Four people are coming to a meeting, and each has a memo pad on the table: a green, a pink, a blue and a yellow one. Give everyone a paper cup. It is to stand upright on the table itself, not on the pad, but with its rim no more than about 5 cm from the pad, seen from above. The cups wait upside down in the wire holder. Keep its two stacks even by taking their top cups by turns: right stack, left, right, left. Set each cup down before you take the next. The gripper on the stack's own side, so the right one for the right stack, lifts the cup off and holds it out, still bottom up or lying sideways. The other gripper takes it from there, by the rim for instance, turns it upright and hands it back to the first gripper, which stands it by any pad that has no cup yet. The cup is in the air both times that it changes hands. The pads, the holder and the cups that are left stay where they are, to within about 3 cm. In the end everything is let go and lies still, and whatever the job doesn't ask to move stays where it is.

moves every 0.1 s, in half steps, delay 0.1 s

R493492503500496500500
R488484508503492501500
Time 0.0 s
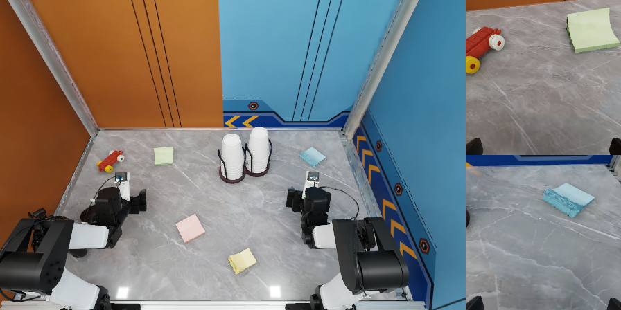C550 R561705382515543589599497485094 L404708382493547588600509503094

R471460518505480502500
R454434530508472503500
R434402544512464501500
R424388551512460501500
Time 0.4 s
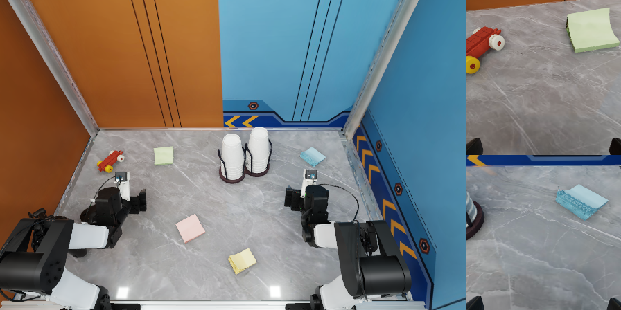C550 R557702384507543590600499493094 L404708382493547588600509503094

R416392546509458500500
R411402542504456500500
R411410537503456501500
R413410536503456501500
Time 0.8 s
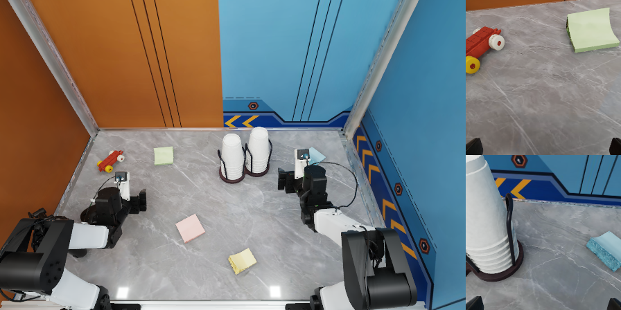C550 R546685393489537592599500512094 L404708382493547588600509503094

R425428533504460500500
R437454530502466499500
R449482524499472498500
R458490520497476499500
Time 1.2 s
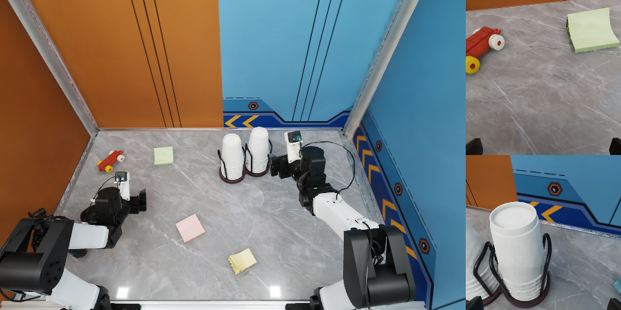C550 R536673399473534590596501529094 L404708382493547588600509503094

R469486514502482499500
R474480515504482500500
R476482516506482499500
R476482520506482499500
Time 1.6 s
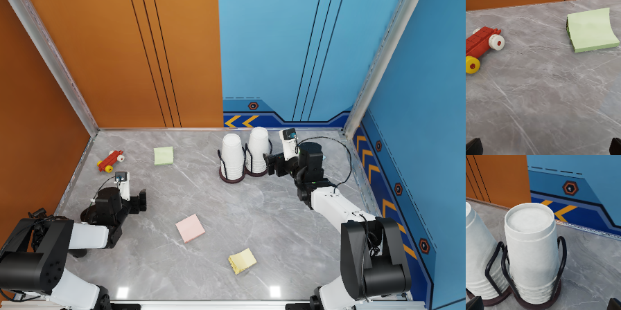C550 R533674400465535587593502537094 L404708382493547588600509503094

R479482521506482499500
R481478520507482501500
R484480518507484501500
R488484517507486501500
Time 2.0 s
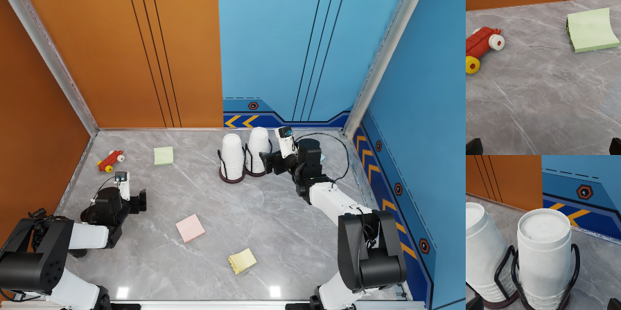C550 R529674402458534584590502544094 L404708382493547588600509503094

R492484515506490499500
R494482511508494498500
R497478512508496498500
R499478512508498498500
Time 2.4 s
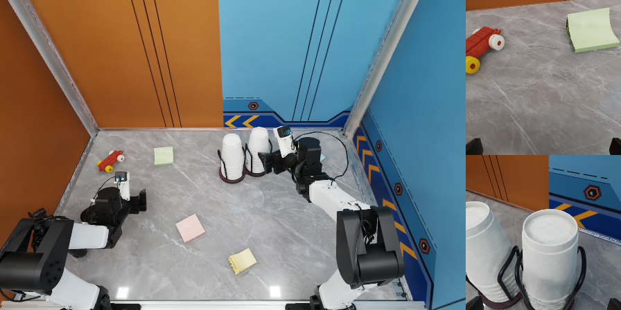C550 R528674403454535582588503548094 L404708382493547588600509503094

R499478512508498498500
R501480511508498498500
R501480511508498498500
R501480511507498501500
R501480511507498501500
R501480511507498501500
R501480511506498499500
R501480511506498499500
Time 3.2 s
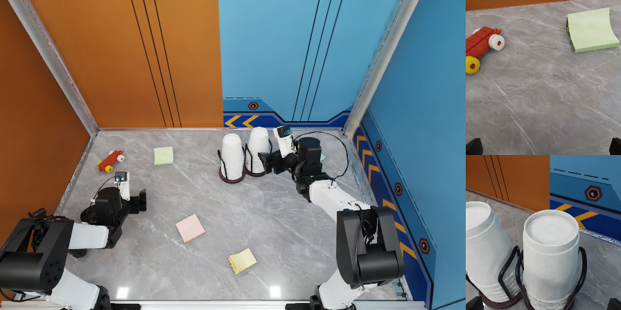C550 R528674403454534582587503548094 L404708382493547588600509503094

R501480511508500498500
R501480511506500499500
R501480511506500499500
R501480511506500499500
R501480511506500499500
R501480511506500499500
R501484511506500499500
R501492506
R502498504
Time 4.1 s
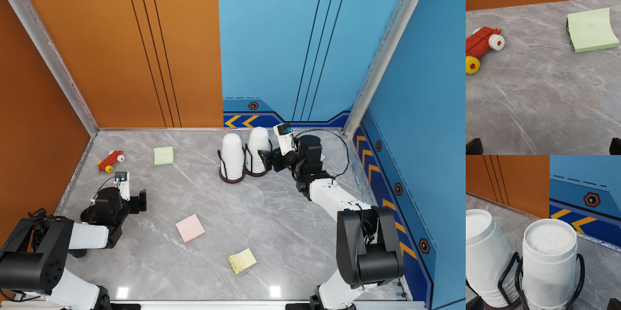C550 R528672404454533582587502549094 L404708382493547588600509503094

hold
hold
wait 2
R500500509
R498502514
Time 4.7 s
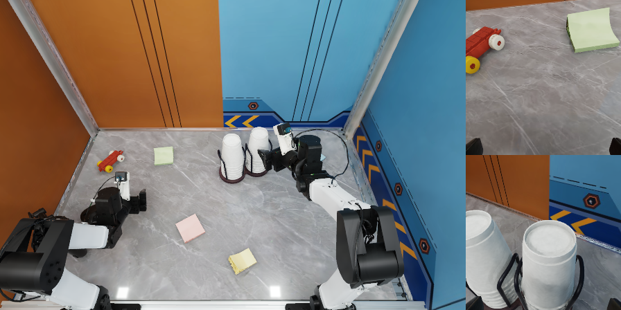C550 R528672404454532583587501549094 L404708382493547588600509503094

R488508532 L504496498504504503500
R482510546 L507492497507506506500
R472516562 L515478491515514513500
R463520568 L524464489523520520500
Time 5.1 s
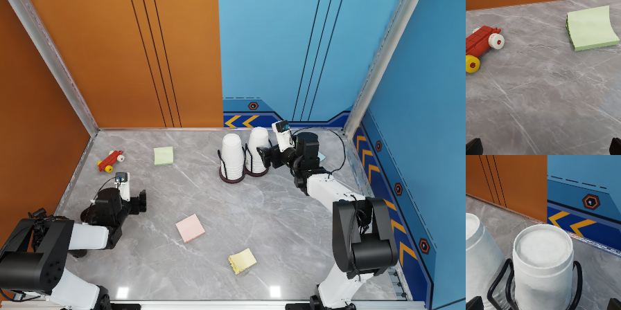C550 R527674410454532582587501549094 L404709381494547588599510502094

R467512547 L524460495524520518500
R468508539 L532440498529522520500
R472506540 L538426496535526523500
R474502539 L545420488539530526500
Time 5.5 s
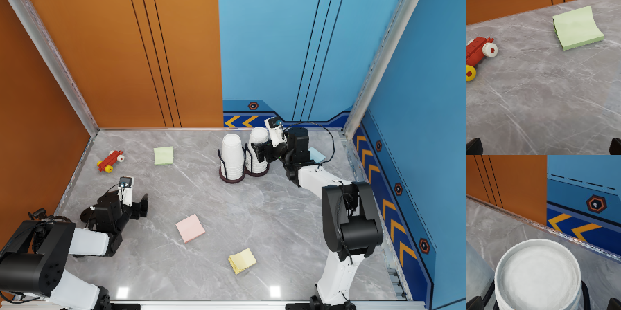C550 R523677418453533582587500549094 L407707379498542591598519493094

R478508528 L548420484540532528500
R485508511499502503462 L549422486540532530500
R489500505499502503462 L550422483540532530500
R492498502499500503479 L549422482540532530500
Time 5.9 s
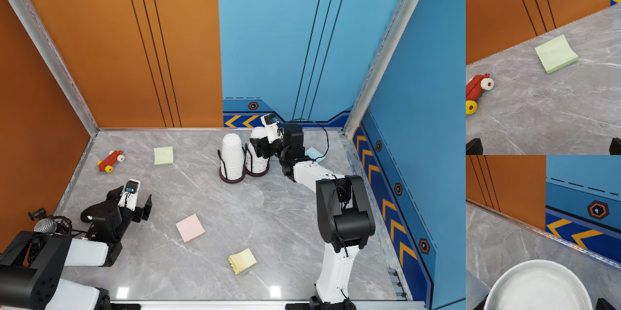C550 R520678423453532583587499549072 L414699376508529595593533482094

R492500502497502504491 L551422481542532529500
R492500502497502504491 L551424481542532529500
R494500501497502504491 L552430478540534530500
R494486501 L550430474540532530500
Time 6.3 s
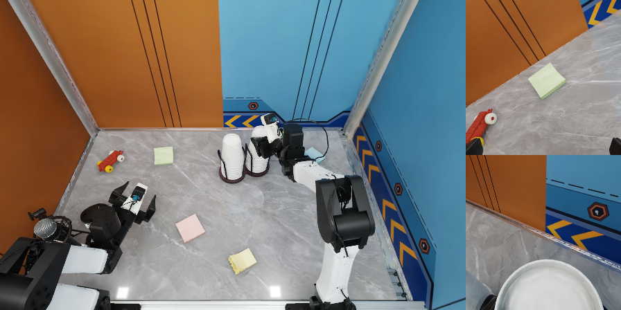C550 R520678423453532583587499549066 L420692373519517597584548475094

R494472501 L553428473542534529500
R493442499 L552436474539532526500
R493420494 L545444474536528525500
R495408489 L540452477530526521500
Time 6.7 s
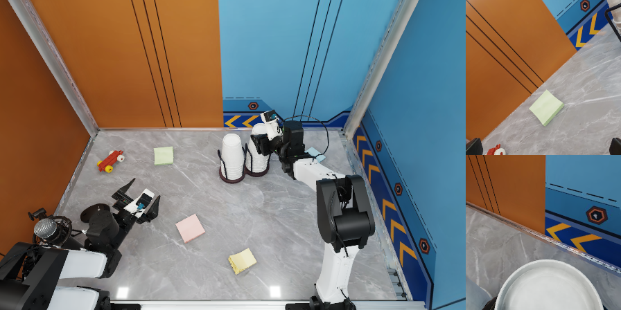C550 R520674424454532582587500549066 L428684370534505594571564471094

R495392485 L537454476529524520500
R498382481 L537456476529524520500
R499380483 L537458476529524520500
R500414480 L528466480522518514500
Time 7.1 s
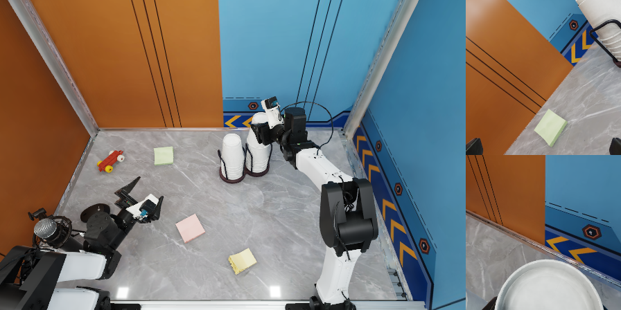C550 R520659425453530583587499549066 L432680368544499590561574471094

R498424477494500501490 L531464477525520515500
R498428472489500501490 L535462475526522519500
R496428473489500501490 L534464478526520517500
R488440459481498502490 L539462475529524520500
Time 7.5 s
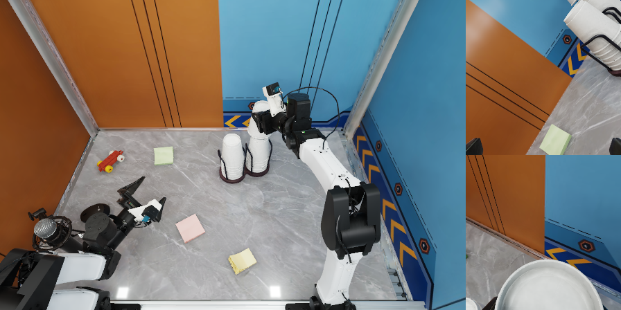C550 R520649425453531583587500549066 L436678366550496586554579472094

R477464442469496504490 L545460473531526523500
R462484419456492505490 L548456471534530526500
R450492402450490506490 L548452471536530525500
R458500411457492507490 L539464480527524520500
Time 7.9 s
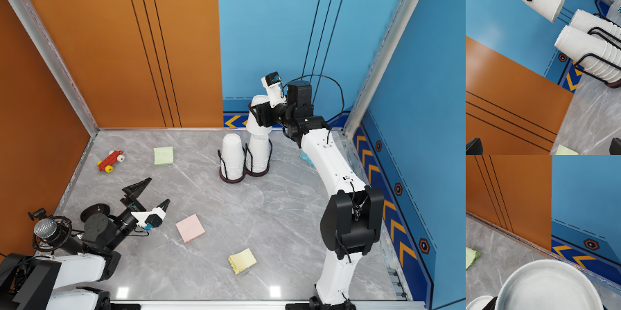C550 R517643421452539578586505550066 L441674362561492579542588477094

R457504403454492506490 L539472480525524519500
R457504399452492507490 L538474478524524522500
R461496408460494508490 L533476480522522518500
R458504405460492508490 L535474479523522520500
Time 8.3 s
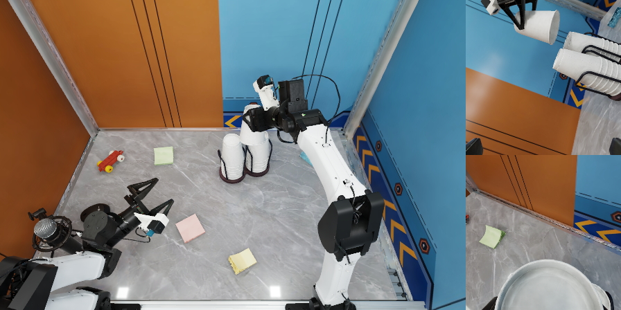C550 R509643410448554566584517552066 L447669359572489569529594484094

R458518401455494508490 L538478478523524520500
R463514407459494506490 L535480481520522519500
R460512404460494508490 L535480479522522518500
R459516402458492509490 L535482479523522520500
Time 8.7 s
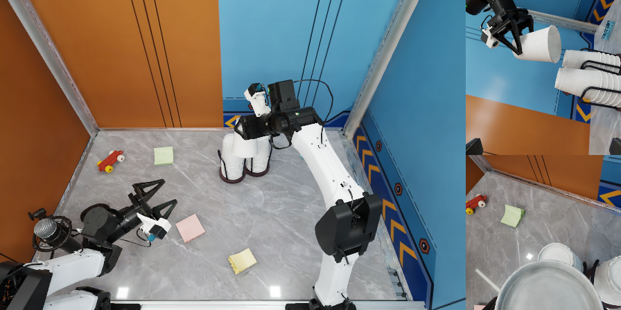C550 R504648401445563555582527551066 L451667357578490561520597490094

R463518407460494508490 L533484480520520519500
R459520402460492508490 L535482479523522520500
R458522401458492509490 L534484478523522520500
R462522405460494508490 L533486480520520519500
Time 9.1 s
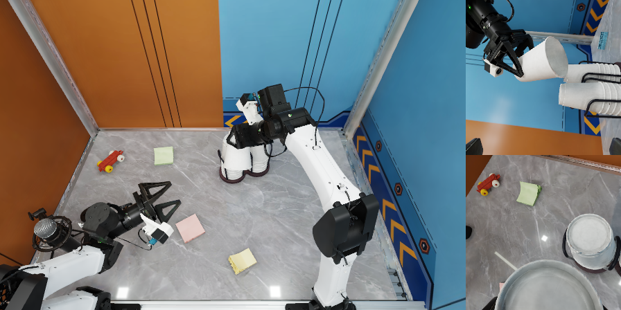C550 R498652392442570542579537548066 L456665354585492552510599499094

R462528401457494507490 L535488479520522519500
R462532396454494506490 L536488479521522521500
R467528401456494505490 L534490482518520520500
R468522404456494505490 L537492485518520520500
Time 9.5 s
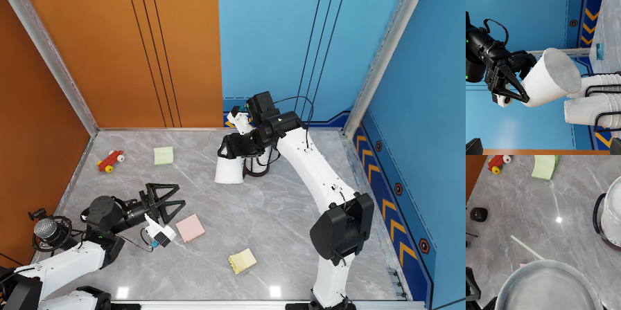C550 R490658380439575525577547543066 L462664351591496541500600510094

R474520411459494506490 L539494488517520518500
R477520418460494505490 L538496491517518518500
R481520427464494504490 L531502496513514514500
R485516434464494504490 L528506498511514515500
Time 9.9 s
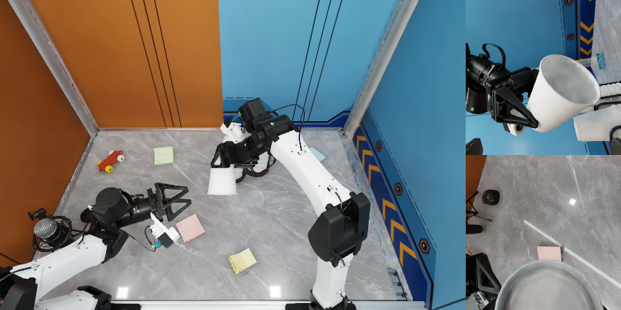C550 R487660374437576514574554539066 L467662350594499534494598518094

R485518441465496501490 L526506499509514514500
R487520444465496501490 L524502500510514513500
R485520450465496501490 L523500498510512511500
R487518453467496500490 L522504499507512510500
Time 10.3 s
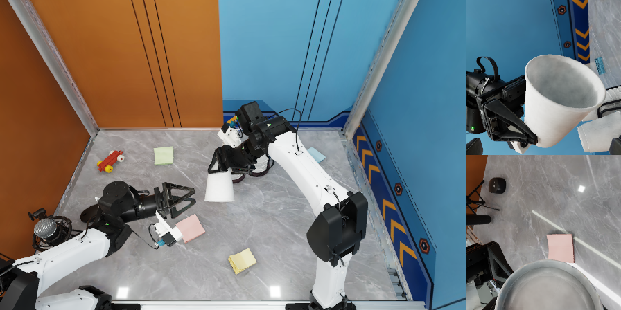C550 R485662369436576505573559535066 L470663350596503528489596524094

R490512460473496499490 L517502499504510509500
R490508460474496501490 L515500499503508507500
R489506459472494502490 L515500499505508506500
R490506460474496501490 L514500498503508505500
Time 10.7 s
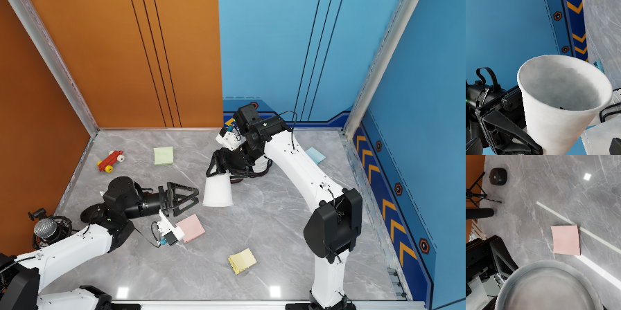C550 R484664367435576499572562531066 L472663350597506525486595528094

R494506463478496501490 L511500499502506504500
R497504466482498500490 L505496497
R496502469484498499490 L505496497
R499502470484498499490 L505494497
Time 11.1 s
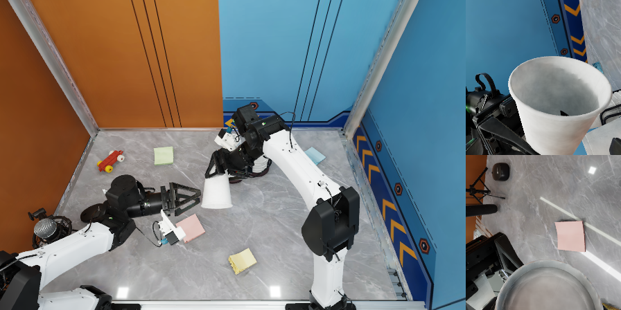C550 R483664366435576495571564529066 L473664350597508524485594530094

R497502470486498498490 L504494498
R498502472487498500490 L504494498
R496502473487498500490 L504494498
R496502473487498500490 L504494498
R496502473487498500490 L504494498
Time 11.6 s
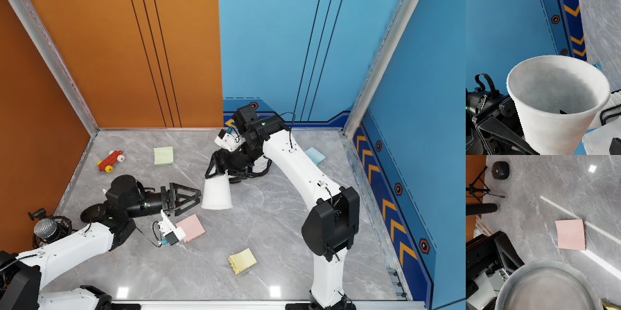C550 R483664365435576495572564529066 L473664350597508524485594530094

R496502473487498500490 L504494498
R496502473487498500490 L504496498
R498502477488498499490
R500502482491500500490
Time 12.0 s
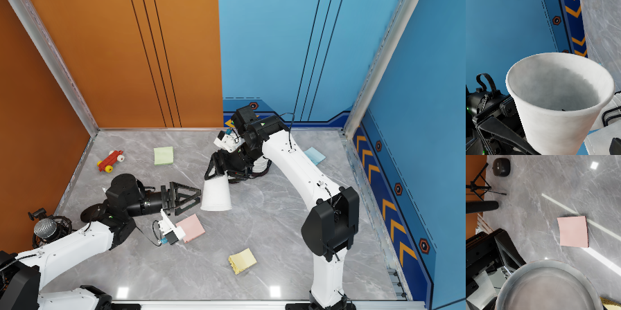C550 R483664364435575492571565528066 L474663350597508523486594530094

R502502490
R502502495
R503502496
R503502496
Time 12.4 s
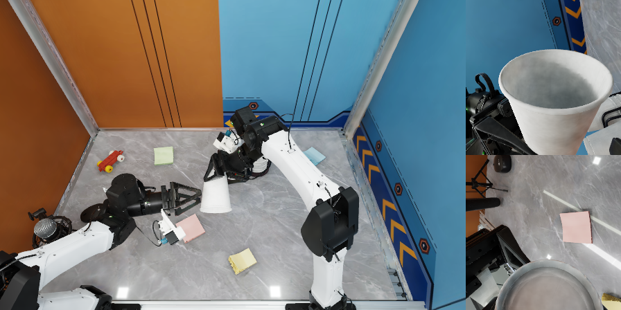C550 R482664363435575490571565526066 L474663350597508523486594530094

R503502496
R503502496
R503502496
R503502496
R503502496
R503502496
R503502496
R503502496
R503502496 L510504507
R504502498 L519508511
R503502496 L541510521
R503502496 L555506527
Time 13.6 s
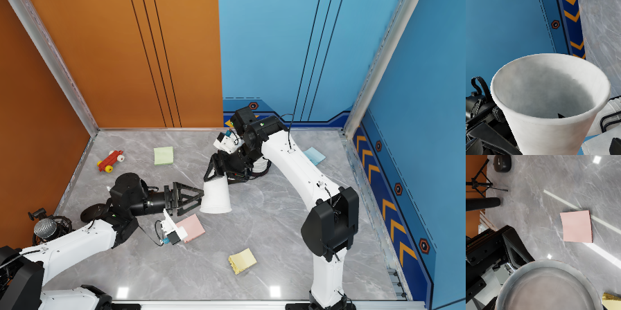C550 R482664362435575490571565526066 L476665350597509520485595528094

R504502498 L557498528505494497500
L551492529507492497500
L533488524506490495500
L524486522505490496500
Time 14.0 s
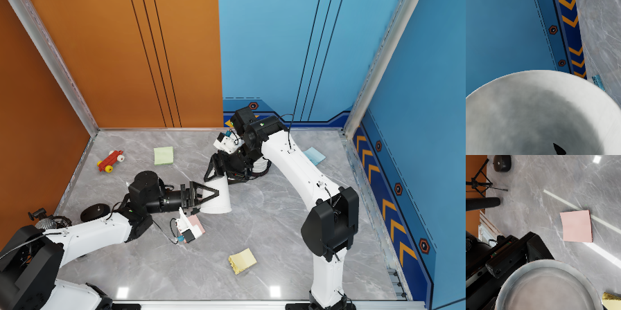C550 R482664362435575490571565526066 L486667352598511518484595529094

L510488517503492496475
L502488514503492496475
L499492512503494496486
L496494511501494497490
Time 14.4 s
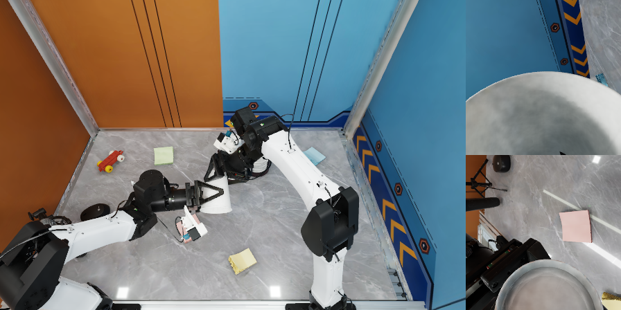C550 R483664363435575490571565526066 L488666353598510519485594530079

L498494510501494497490
L498494510501494497490
R501500497500500500525 L496494511501494497490
R501500497500500500525 L496494511501494497490
R499498498502500499518 L496494511503494496490
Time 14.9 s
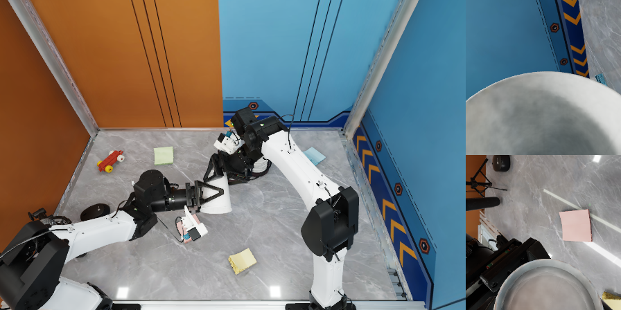C550 R483665362435575489571565525081 L488667353598510519485594529079

R500494500 L496494511503494496490
R499492503 L498494510503494496490
R499492503 L497494508501494497490
R506486504 L497492508501494497490
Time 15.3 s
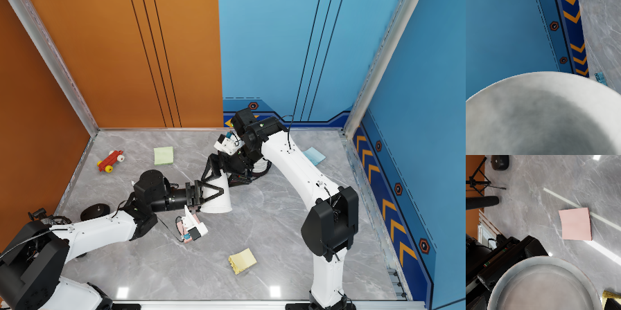C550 R483665362435575489572565524090 L488667353597510520484594529079

R513476505 L499492507
R531454510513502494500 L499492507
R546432514522502490500 L498492505
R552422517534504482500 L498492505479494492490
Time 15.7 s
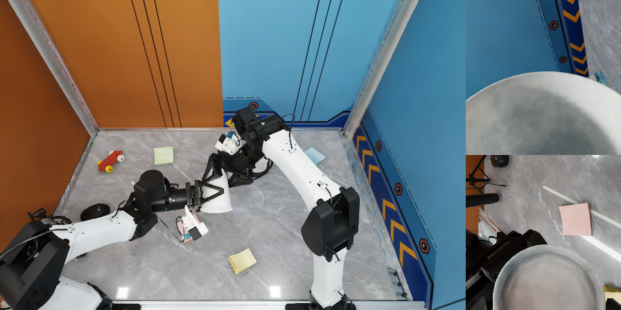C550 R484662361436576489572565524090 L488667354597510521484594529079

R556428516541508474500 L498492505456492487490
R541442507545508468500 L498492505417490479490
R529448504548510466500 L498492505383488473490
R514450502550510465500 L498492505359486467490
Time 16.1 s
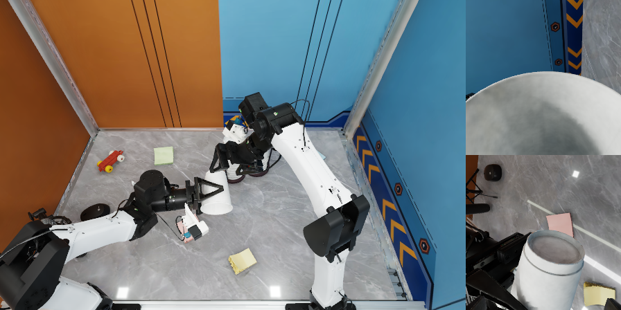C550 R490653363443582503579553531090 L488667354597510521488599506079

R507452506552514465500 L498492505346484464490
R509454515553518466462 L498492505339484463490
R512454521554522468462 L498492505336484462490
R515454526556522469479 L498492505339484463490
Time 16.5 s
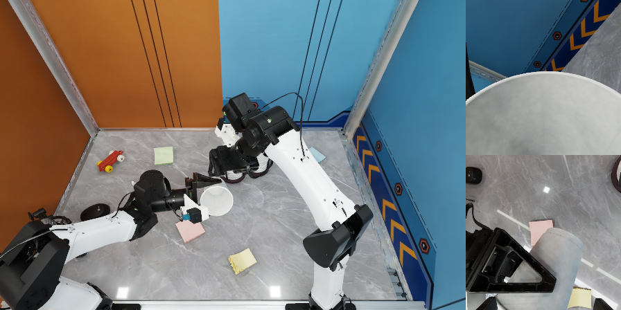C550 R489649360457588520586532540063 L488667354597511520504578438079

R514452531560522472500 L498492505344484465490
R515468533556522478500 L498492505376486470490
R516486534551520481500 L498492505403488477490
R516512534539518488500 L498492505441492483490
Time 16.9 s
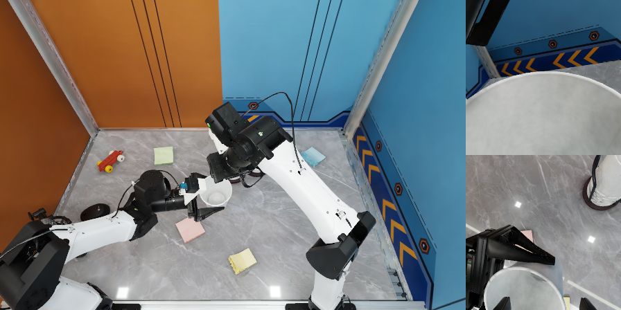C550 R489648359471588538590511542053 L488668354597511520517518403079

R507518539531516496500 L497492504468494488490
R502516537528514502500 L497490504486494493490
R496496533526510508500 L497492504496496495490
R492486530524508509500 L498492505
